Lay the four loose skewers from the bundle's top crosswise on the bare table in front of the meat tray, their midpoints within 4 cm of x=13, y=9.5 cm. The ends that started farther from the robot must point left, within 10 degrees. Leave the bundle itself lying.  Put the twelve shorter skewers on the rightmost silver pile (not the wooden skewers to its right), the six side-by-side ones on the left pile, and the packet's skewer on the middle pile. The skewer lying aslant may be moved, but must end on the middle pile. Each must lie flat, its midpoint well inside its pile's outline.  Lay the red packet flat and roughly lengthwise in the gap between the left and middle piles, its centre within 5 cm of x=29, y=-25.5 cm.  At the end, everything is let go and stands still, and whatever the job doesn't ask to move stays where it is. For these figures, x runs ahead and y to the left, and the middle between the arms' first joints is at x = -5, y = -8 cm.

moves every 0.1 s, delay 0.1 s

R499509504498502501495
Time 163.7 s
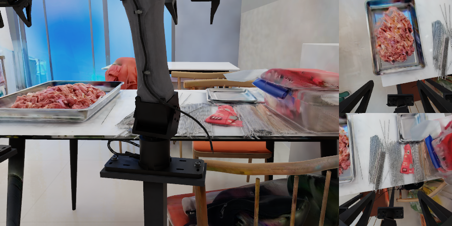C515 R517491453509587549598500482092 L383493476510588546598499480092

R499518508496504502495
R499534517492508504486
R498544525490510504488
R498556532488514505479
R499562535487517505485
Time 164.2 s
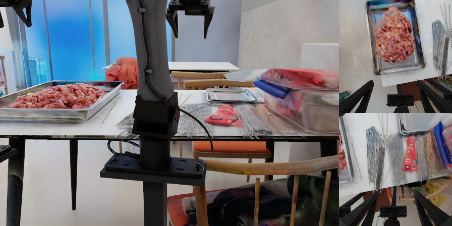C515 R516503457506592538598502478073 L383493476510588546598499480092

R501564537487519505478
R501565538486520505485
R500565538486521505478
R498566536486520505485
R497561534487519505481
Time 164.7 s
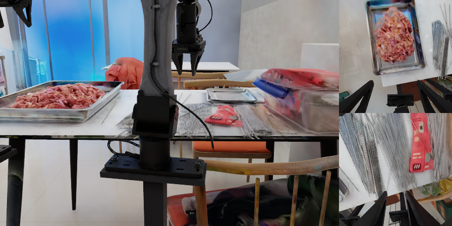C515 R514532470503599513591503459037 L383493476510588546598499480092

R498553534489518504488
R499541529493515502490
R498534521496511501495
R497525511498507501500
R498520507500505500500
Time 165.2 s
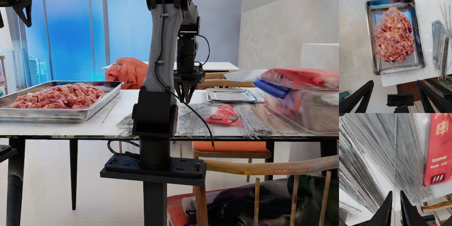C515 R514554480500600499583499444018 L383493476510588546598499480092

R498513504500503500500
R497510499
R496508497497501501500
R496508495496501501500
R495508494495501501500
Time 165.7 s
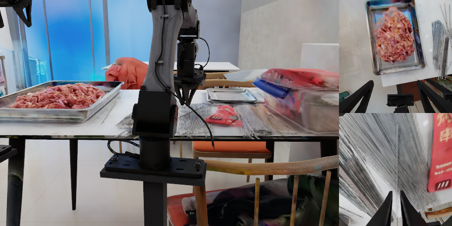C515 R514556483500600502582501442018 L383493476510588546598499480092

R496508494495501501500
R496506494496501501500
R497503495497501501500
R498500495
R499500495
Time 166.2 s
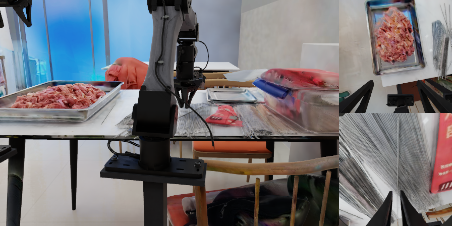C515 R513558482500600500581500441018 L383493476510588546598499480092

R499499495
R499499496
R499499498
hold
hold
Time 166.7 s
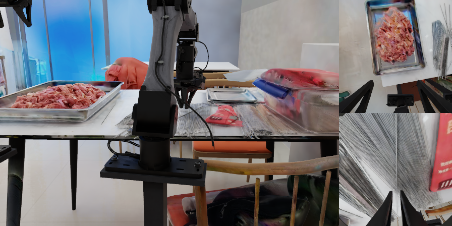C515 R513558481500600498581499441018 L383493476510588546598499480092

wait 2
R500502501
R501504500
R501506500
R501508501
R502508503
R502509505
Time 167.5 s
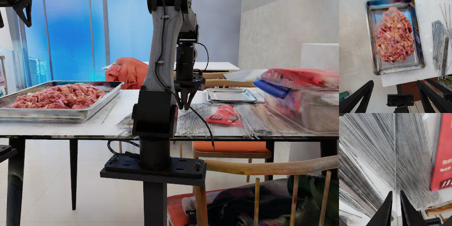C515 R513559480499600496581498441018 L383493476510588546598499480092

R502510506
R502511506
R502512506
R502512506
R503512507503500499500
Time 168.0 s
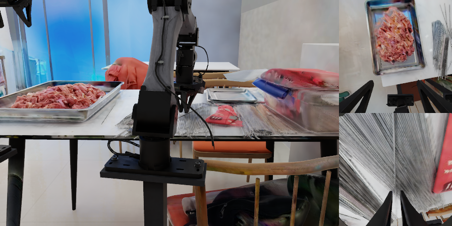C515 R513562479499600496581498441018 L383493476510588546598499480092

R503511508503500499500
R503511508503500499500
R502511507503500500500
R502511506
R502512506
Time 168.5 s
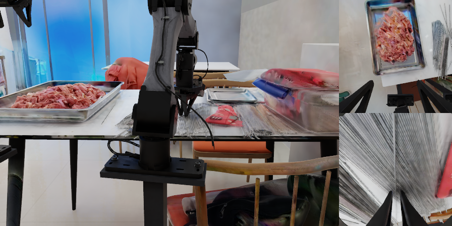C515 R513564479499600496581498441018 L383493476510588546598499480092

R500500500500500500500
R500500500
R501499501
R501498501
R501498501
R501497501
R501496501
R501495501
R501495501
R501496501501500500483
R501497501501500500483
R501497502
R501497502
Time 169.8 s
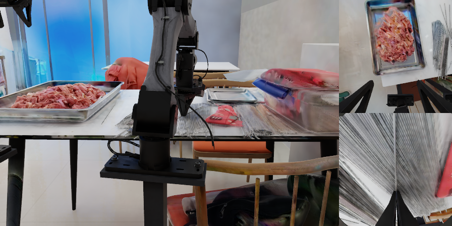C515 R513564479499600495581498441002 L383493476510588546598499481092

R501497502
R501499502
R500500500500500500499
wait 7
R500495501
R500490502
R501486504
R502482507
R502482509
R501484507
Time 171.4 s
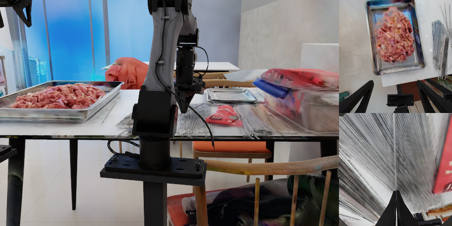C515 R513561479499600495581498441002 L383493476510588546598499481092

R501489505
R500494503
R500497502
R500497503
R500497504
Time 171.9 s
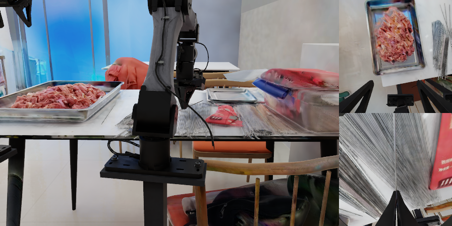C515 R513558480499600495581498441002 L383493476510588546598499481092

R501497505
R501498504
R500500502
hold
hold
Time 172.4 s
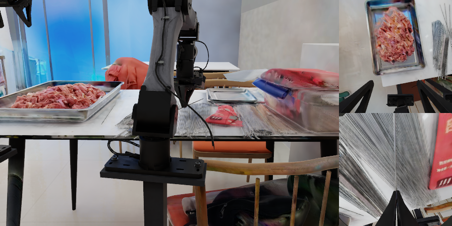C515 R513557481499600496581498441002 L383493476510588546598499481092

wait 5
R501501502500496500499
R501502503501492500499
R502502506501485500499
R503503509502479500499
R504504512502473500499
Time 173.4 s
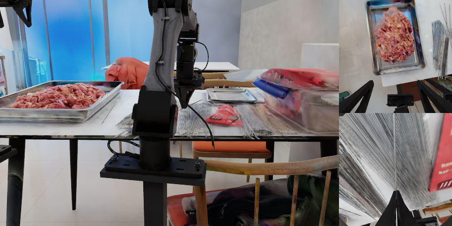C515 R513558482499600495585498448002 L383493476510588546598499481092

R505505513503468500499
R505504513503467500499
R505503513504468500499
R505505513504475499499
R505508512504480499499
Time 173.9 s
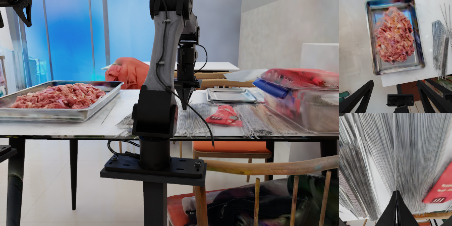C515 R514560484499600495597500476002 L383493476510588546598499481092

R505511511504487499499
R505513510504491499499
R505510508504494499499
R504507506503496499499
R503506503502497499517
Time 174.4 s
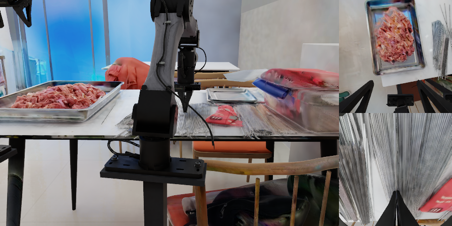C515 R514563486499600496599500487002 L383493476510588546598499481092

R503506503502497499517
R503506502502497500512
R503506502501497500500
R503505500
R502504499
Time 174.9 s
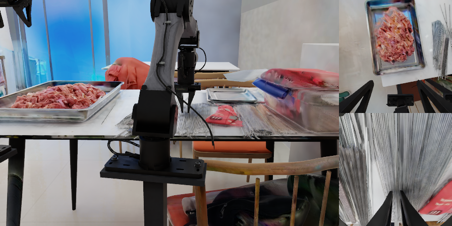C515 R514564487500600498599500489017 L383493476510588546598499481092

R501502499
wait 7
R500492499
R500483499
R492471495500502501500
R483460492501504503500
R462460484503509507500
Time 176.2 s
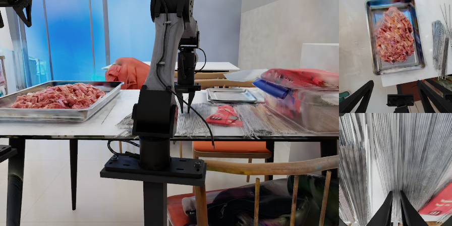C515 R514564486499600496600500490017 L383493476510588546598499481092

R442459478505514511500
R428464471506517513507
R426471473506520515507
R440484482506520513505
R452492491506519511500
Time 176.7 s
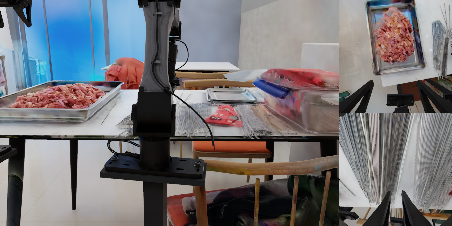C515 R492556475488599497597511480024 L383493476510588546598499481092

R470500501506515508500
R482502507506511505500
R491496510507508504500
R494491510506506503500
R494489508505504502500
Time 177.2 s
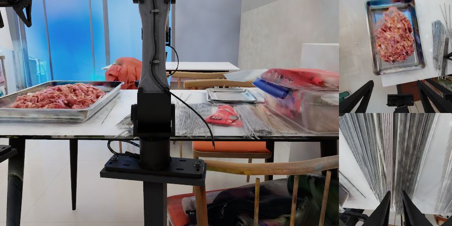C515 R484561472483598501594517469025 L383493476510588546598499481092

R495488506504504502500
R495488504504503502500
R495488504503503502500
R496488503503502502500
R497489502503502501500
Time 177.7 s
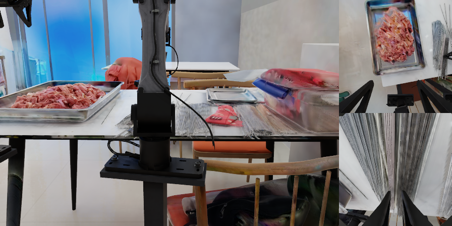C515 R483560473482598503593518468025 L383493476510588546598499481092

R499491502
R499495501
hold
hold
hold
